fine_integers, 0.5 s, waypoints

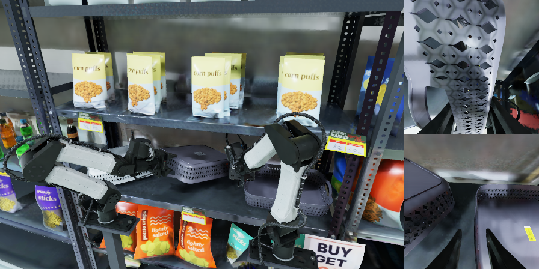R 333 -154 87, 81 -5 -58, 0 -100 8, 42. L 249 140 149, 81 -50 -30, 26 -16 95, 52. Camera -597 -207 675, 89 23 -40, 25 -97 0
33275,-15416,8665,27242,540,14058,4161,24917,14049,14905,16946,9464,6912,5178

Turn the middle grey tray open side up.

30889,-15489,13629,24762,2061,16152,4166,25723,12243,17046,17957,6119,10622,1154
